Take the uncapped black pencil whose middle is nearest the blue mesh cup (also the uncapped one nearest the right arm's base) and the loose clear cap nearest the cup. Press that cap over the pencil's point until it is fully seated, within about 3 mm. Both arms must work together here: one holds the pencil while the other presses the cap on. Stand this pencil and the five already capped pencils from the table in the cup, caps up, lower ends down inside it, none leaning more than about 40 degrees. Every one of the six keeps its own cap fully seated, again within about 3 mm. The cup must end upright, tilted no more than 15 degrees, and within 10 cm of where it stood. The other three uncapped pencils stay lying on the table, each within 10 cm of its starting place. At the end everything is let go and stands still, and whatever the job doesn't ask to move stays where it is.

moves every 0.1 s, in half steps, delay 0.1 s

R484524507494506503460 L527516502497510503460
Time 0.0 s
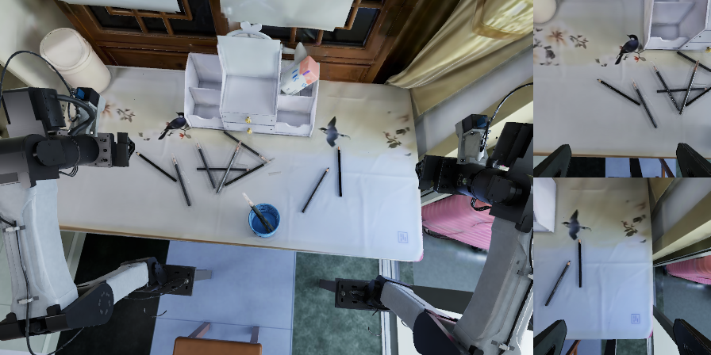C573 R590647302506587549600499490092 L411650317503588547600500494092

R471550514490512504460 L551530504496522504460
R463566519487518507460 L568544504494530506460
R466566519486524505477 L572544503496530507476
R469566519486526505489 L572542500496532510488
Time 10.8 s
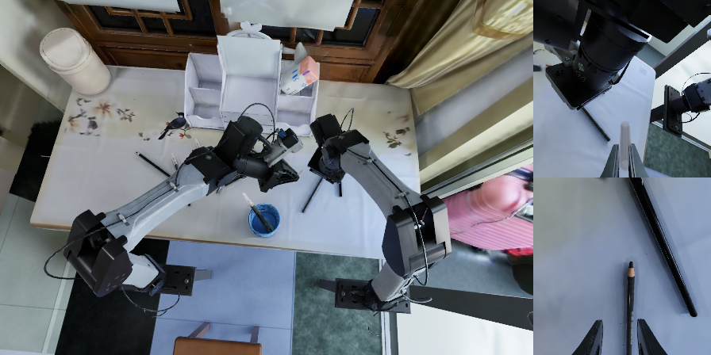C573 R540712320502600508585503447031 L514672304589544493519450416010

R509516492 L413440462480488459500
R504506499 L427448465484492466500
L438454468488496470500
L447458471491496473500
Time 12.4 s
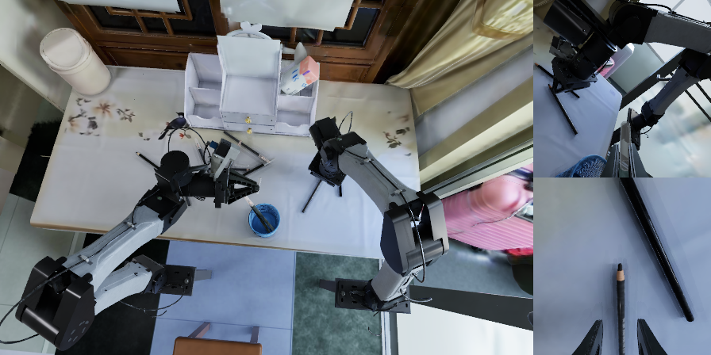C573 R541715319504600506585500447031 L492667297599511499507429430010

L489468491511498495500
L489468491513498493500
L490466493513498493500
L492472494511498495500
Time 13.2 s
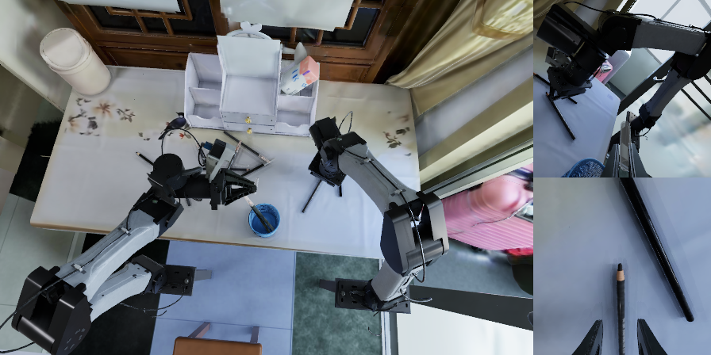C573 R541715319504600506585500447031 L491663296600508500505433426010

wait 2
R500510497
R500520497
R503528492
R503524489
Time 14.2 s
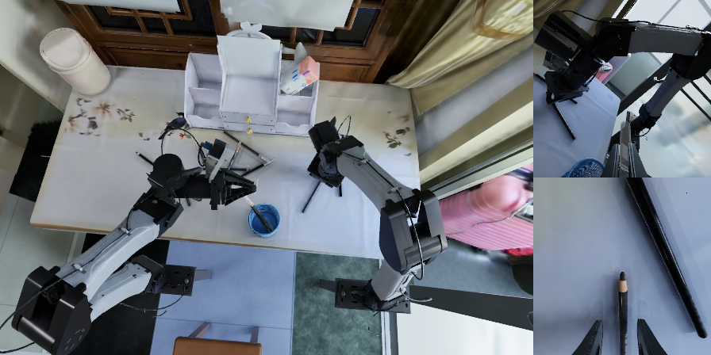C573 R541719320504600508585501447031 L491663296600508500505432426010

R503516494
R501514496
R500512494
R502508493
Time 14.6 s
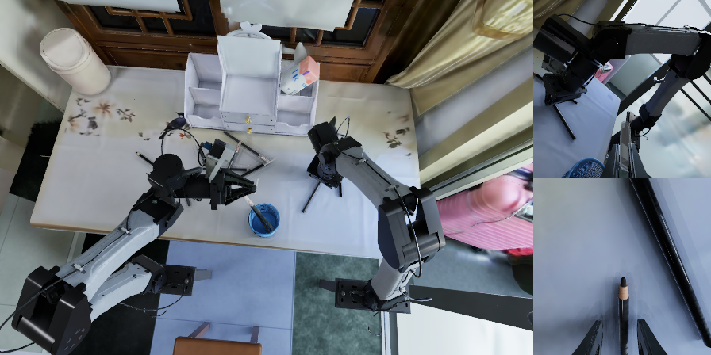C573 R541721320504600507585501447031 L491663296600508500505432426010

R502506493
R502506493
R502504493
R502504493
R503504494
R501502496
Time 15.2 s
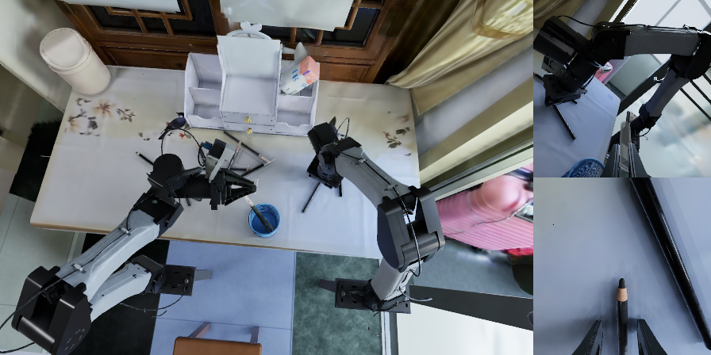C573 R541721320504600507585501447031 L491663296600508500505432426010

R501502496
R501502496
R501502496
R501502496
R501502496
R501502496
R501502496
R501502496
R501502496
R500502497500500500494
R500502497499500499494
R500502497499500501488
R499502499499500501488
R499502499499500501489
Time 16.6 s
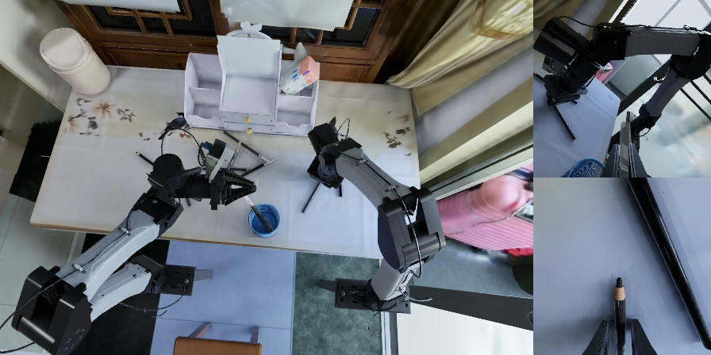C573 R541721319504600507585500447018 L491663296600508500505432426010

R497502500500500500491
R499502501500500500493
R499502501500500500495
R499502501500500500495
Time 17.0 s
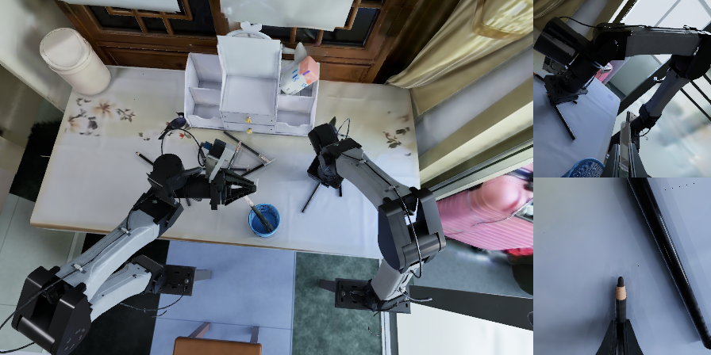C573 R541721319504600507584500446007 L491663296600508500505432426010

R499502501500500500495
R499490501500500500504 L500496503
R499478501 L501494507
R493448498504498501500 L501494507
R487420496508496503500 L503494506
R480392502515496505500 L503494506
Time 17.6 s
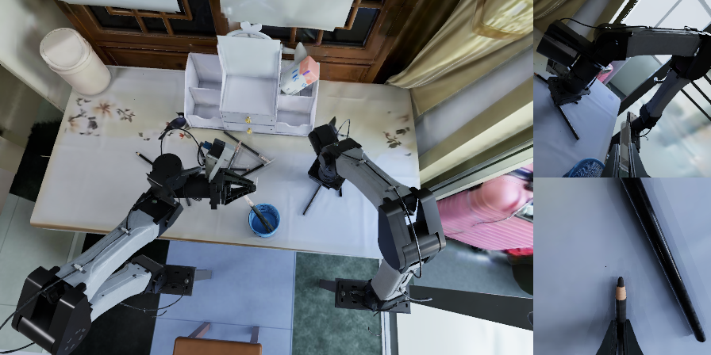C573 R543721315506600501585495447007 L491663297600508500505432426010

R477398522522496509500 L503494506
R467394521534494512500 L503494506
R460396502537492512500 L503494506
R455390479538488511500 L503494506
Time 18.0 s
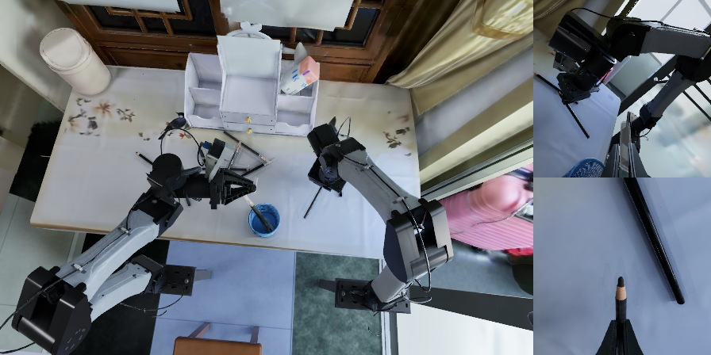C573 R540712313504600505586499449007 L491663297600508500506432427010

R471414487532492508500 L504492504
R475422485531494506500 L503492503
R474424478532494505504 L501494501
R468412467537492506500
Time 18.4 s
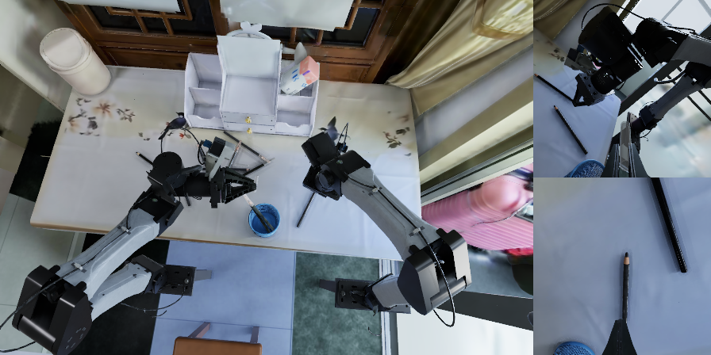C573 R533702306500599517590508457000 L491662297600508500506432426010

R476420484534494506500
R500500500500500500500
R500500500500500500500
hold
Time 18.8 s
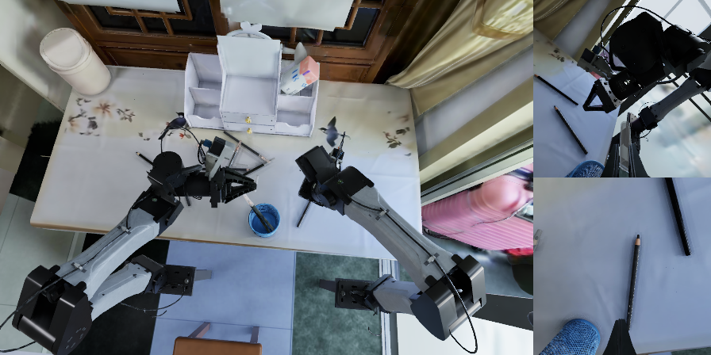C573 R531700302499598521591509460000 L491662297600508500506432426010

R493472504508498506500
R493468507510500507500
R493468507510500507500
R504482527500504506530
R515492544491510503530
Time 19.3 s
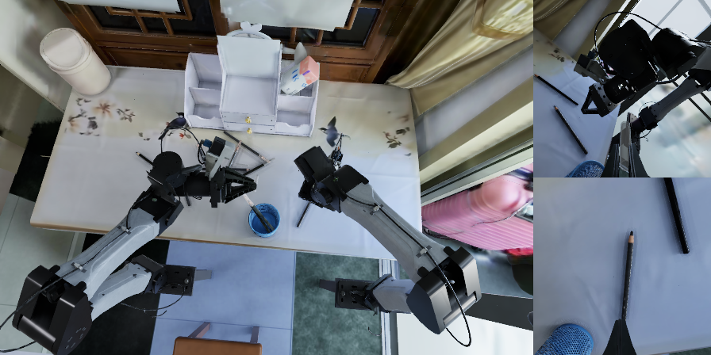C573 R531700301499598520591509460013 L491662297600508500506432426010

R512494547491508503517
R503506547496504504500
R495508538500500506500
R497510534501500504500
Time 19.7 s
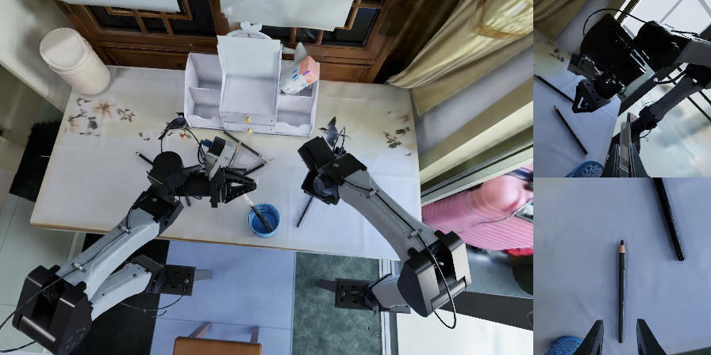C573 R534705305502599510589503454030 L491662297600508500506432426010

R495506535504500504500
R495502535504500504500
R497500531
R495496530504500504500
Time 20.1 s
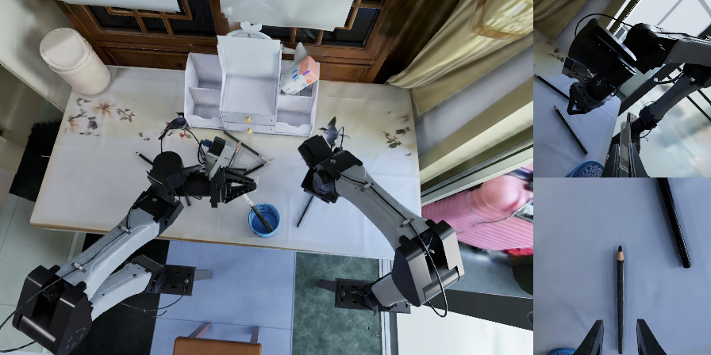C573 R535709306502600508588502453030 L491662297600508500506432426010

R494494528507500504500
R492496527507498504500
R492500527507498504500
R495502521506498503500
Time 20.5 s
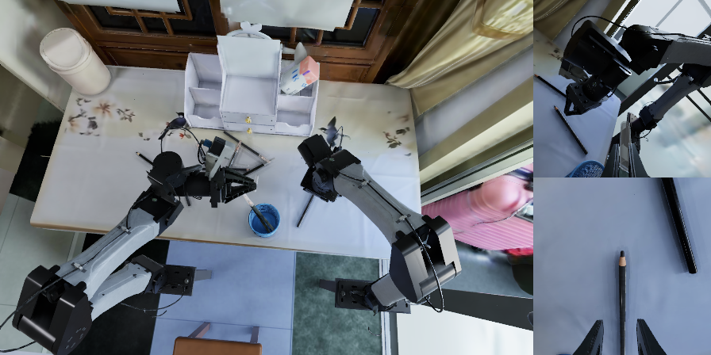C573 R534710308502600509588503453030 L491662297600508500506432426010

R498498518
R500496514
R500494514
R500494514
R500494514
R498494513
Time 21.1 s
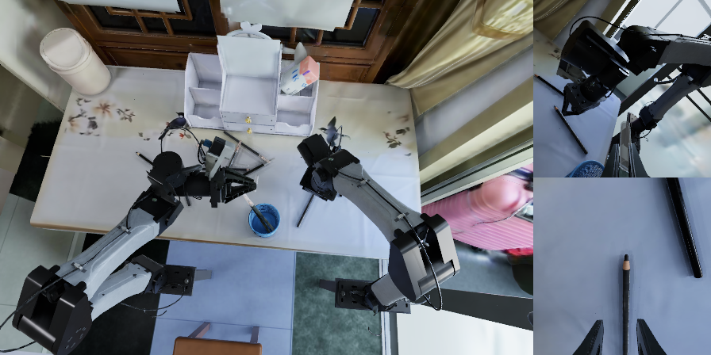C573 R534711309501600509588503453030 L491662297600508500506432426010

R497494511
R497494508
R497494508
R497494508
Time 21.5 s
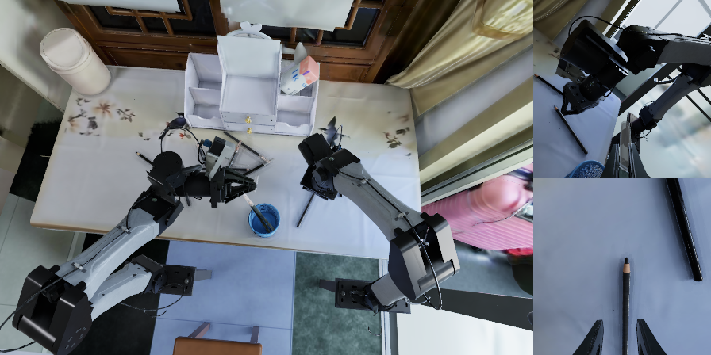C573 R534711309501600510588504454030 L491662297600508500506432426010

R496494507
R497494506
R499496504
hold
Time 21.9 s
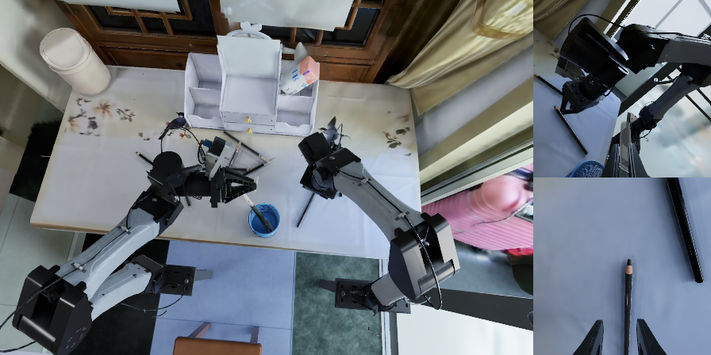C573 R534711310501599510588504454030 L491662297600508500506432426010

hold
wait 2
R503518497497502500500
R506532494496502499500
R509542489493502496500
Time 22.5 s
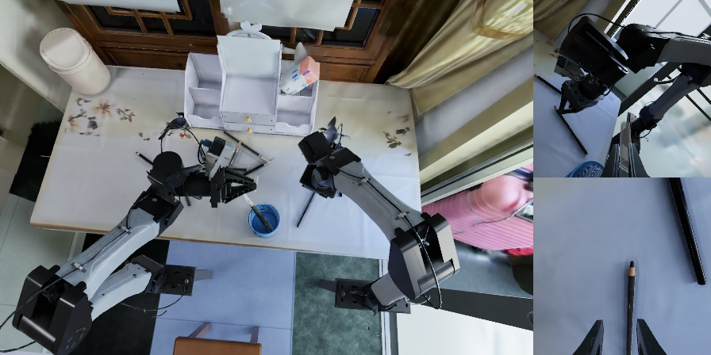C573 R533711311500599512588506453030 L491662297600508500506433426010

R513546479489504494500
R516546473487504493500
R518540472487504493500
R515536475492502494500
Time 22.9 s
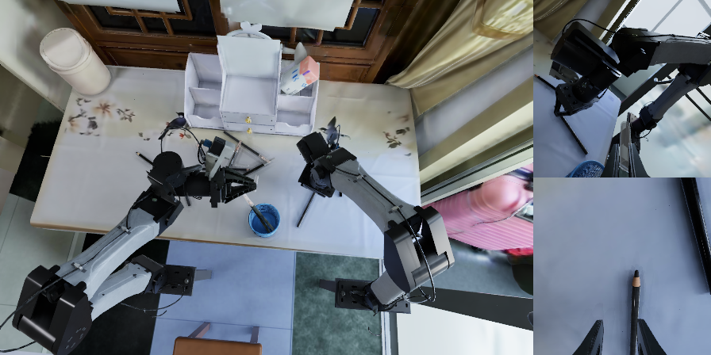C573 R533715312501600510588504453030 L491662297600508500506433426010

R513536476493502496500
R515538475492502494500
R515534475492504494500
R513532476492504494500
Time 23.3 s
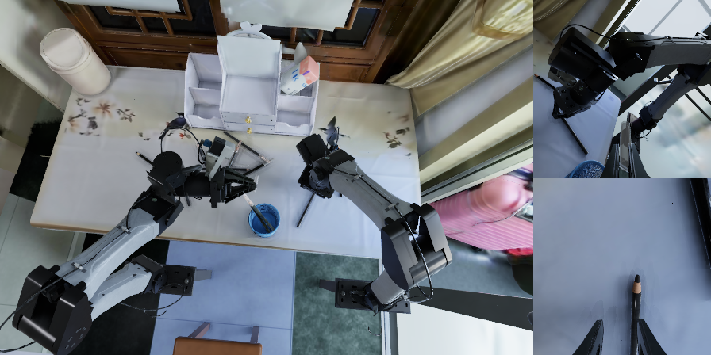C573 R533718312500599510588504453030 L491662297600508500506433426010

R513530479492504494500
R513528476492502494500
R513524476493502496500
R513520476493502496500
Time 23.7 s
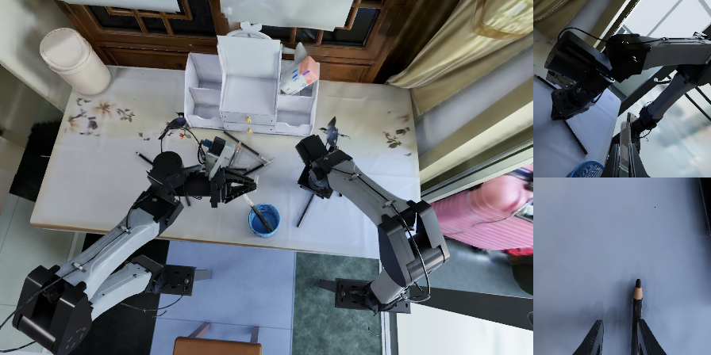C573 R533719312501600510588504453030 L491662297600508500506433426010

R515518475493502496500
R515518475493504496500
R515518475493504496500
R513516476493502496500
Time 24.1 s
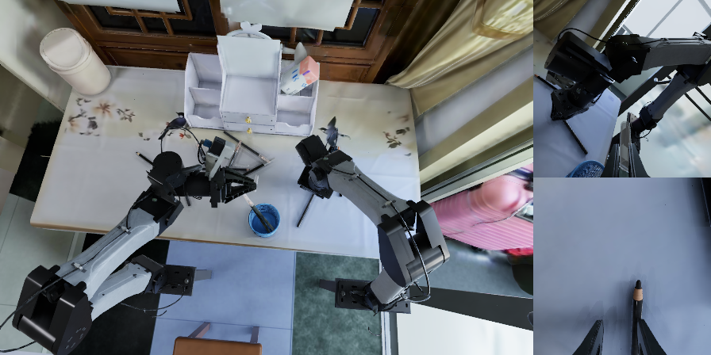C573 R534720311501600509588503453030 L491662297600508500506433426010

R509510486496502496500
hold
hold
R503500497499502499494
R503500497499502499494
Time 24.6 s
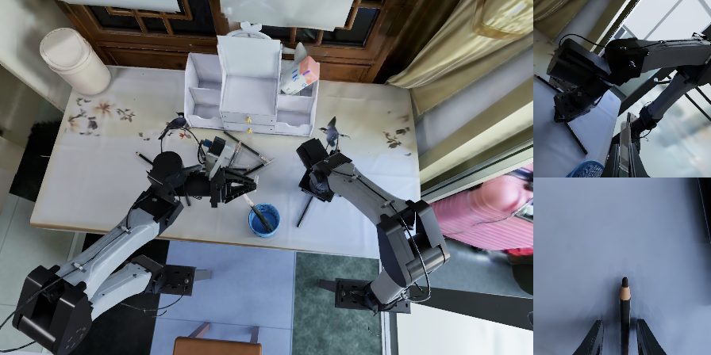C573 R535721309502600507588501452028 L491662297600508500506433426010

R501500499499502499488
R499500499500500500488
R499500499500500500489
R499500499500500500492
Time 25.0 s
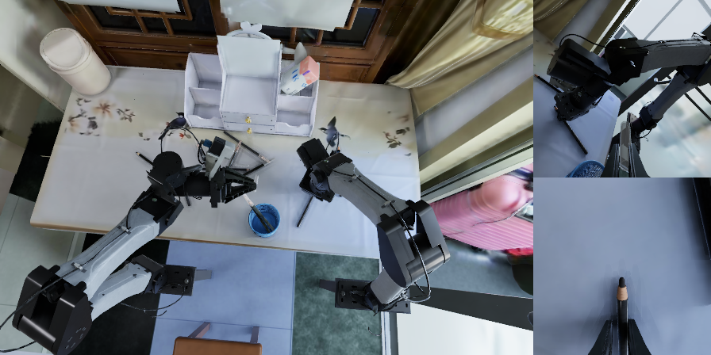C573 R535721309503600507588501452011 L491662297600508500506433426010

R499500499500500500494
R499500499500498500495
R500500500500498500495
R500500500500500500495
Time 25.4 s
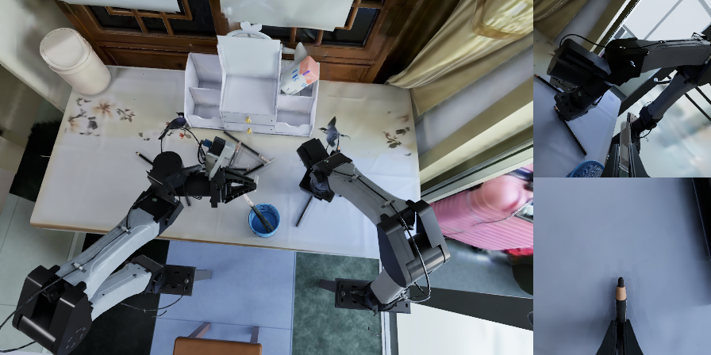C573 R535721309503600507587501451007 L491662297600508500506433426010

R500488500500500500504 L501500501
R500476500 L500500503
R495450489504498501500
R486426477508496503500
R479404478517496506500
R468402472525494509500
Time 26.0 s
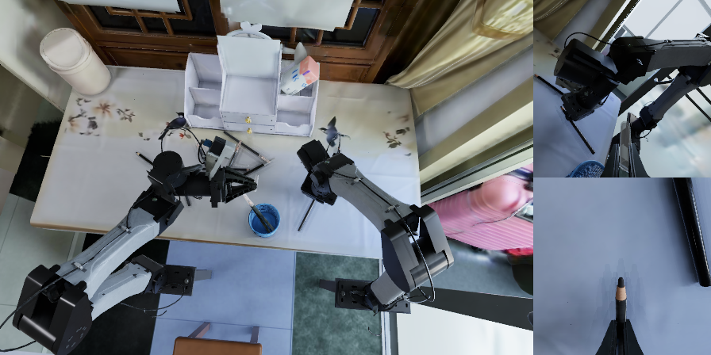C573 R535717305504600504588499452007 L491662298600508500506432426010

R464412468531492509500
R468426464530492508500
R470432460530492505500
R470432460532492505500
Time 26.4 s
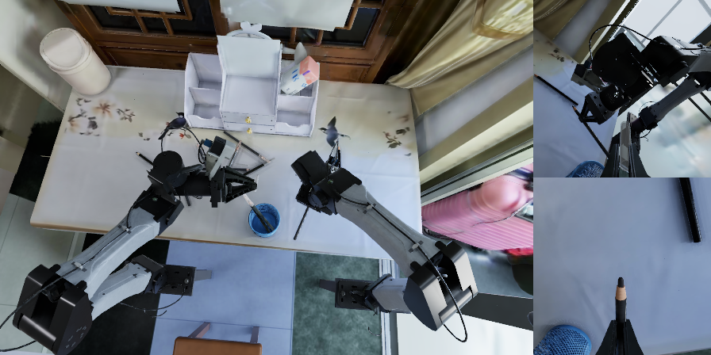C573 R529704298498599517591509459007 L491662298600508500505432426010

R475440466532494505500
R474438467534494506500
R471436467537494506500
R471438473535494508500
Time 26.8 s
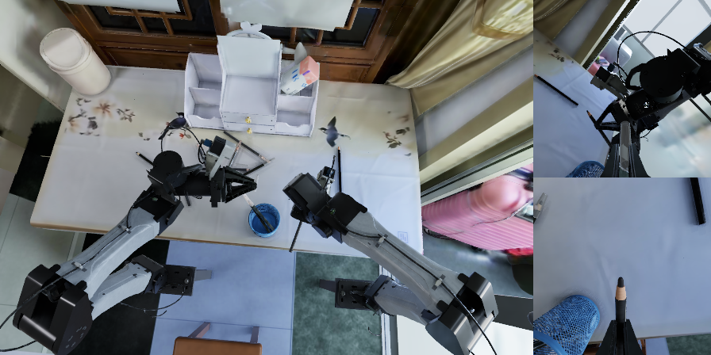C573 R523696290493595530593517468007 L491662298600508500505432426010

R468436475538494511500
R464436477541494511500
R471446481535496508500
R462450489538496508500
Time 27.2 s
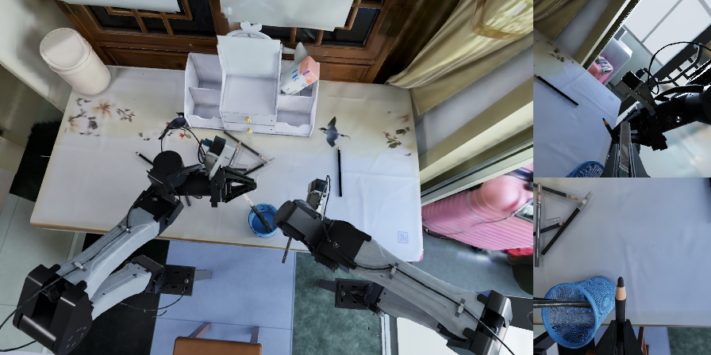C573 R514687282484588545594527481007 L491662298600508500505432426010

R449452496542496509500
R463460499534498506500
R462464503535498508500
R448462503539494509500
